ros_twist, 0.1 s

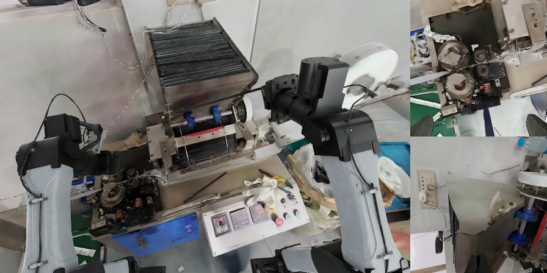R 354 -184 513, 93 20 -31, -29 -15 -95, 5. L 277 302 313, 45 1 -90, 1 -100 0, 92. Camera -73 -6 832, 65 -2 -76, -6 -100 -3

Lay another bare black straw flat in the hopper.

right_twist: {linear: {x: 0.012, y: 0.042, z: 0.204}, angular: {x: 0.07, y: -0.59, z: 0.02}}
right_gripper: {position: 0.000}
left_twist: {linear: {x: 0.000, y: 0.000, z: 0.000}, angular: {x: 0.00, y: 0.00, z: 0.00}}
left_gripper: {position: 0.092}
